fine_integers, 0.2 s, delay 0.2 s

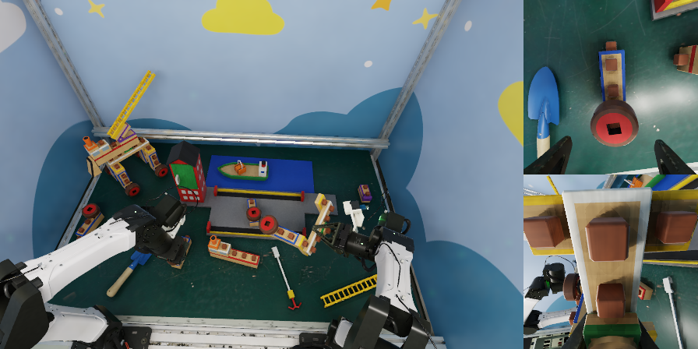R 255 -246 196, 45 84 -29, 13 -38 -92, 31. L 220 176 95, 15 -3 -99, -25 -97 0, 77. Camera -115 -76 901, 62 -1 -78, 3 -100 3
25452,-24606,19567,-18883,1847,-5416,3120,21992,17645,9467,30930,-3895,2406,7659

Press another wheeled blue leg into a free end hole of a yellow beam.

25448,-24590,19568,-18885,1853,-5405,0,26357,17071,8997,31279,-1661,2362,6108
